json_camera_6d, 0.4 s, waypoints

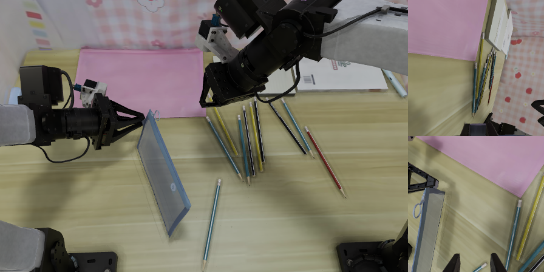R 13 -68 546, -50 34 79, 76 -25 59, 31. L -141 -34 612, 82 -8 56, 38 -65 -65, 16. Camera 596, 1 -50 -87
{"right": {"position": [0.013, -0.068, 0.546], "rotation": [-0.403, -0.905, 0.133, 0.763, -0.253, 0.595], "gripper": 0.031}, "left": {"position": [-0.141, -0.034, 0.612], "rotation": [-0.421, -0.752, 0.507, 0.384, -0.654, -0.652], "gripper": 0.016}}

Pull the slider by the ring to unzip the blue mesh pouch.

{"right": {"position": [0.007, -0.068, 0.543], "rotation": [-0.406, -0.905, 0.127, 0.750, -0.250, 0.612], "gripper": 0.030}, "left": {"position": [-0.141, -0.050, 0.600], "rotation": [-0.409, -0.786, 0.464, 0.352, -0.605, -0.714], "gripper": 0.000}}
